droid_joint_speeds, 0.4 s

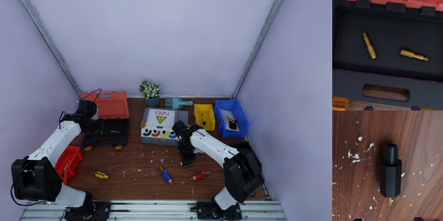R joints 32 91 64 -63 0 108, 225 -160 82, 1 1 -100, -97 -24 -1, 46. L joints -2 87 71 -47 -5 -10, 367 309 157, 46 8 -88, 17 -99 0, 34. Camera -117 -69 877, 64 1 -77, 0 -100 -1

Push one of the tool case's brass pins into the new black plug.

[0.00, 0.00, 0.00, 0.01, -0.01, -0.01, 0.48, 0.00, 0.00, 0.00, 0.00, 0.00, 0.00, 0.63]
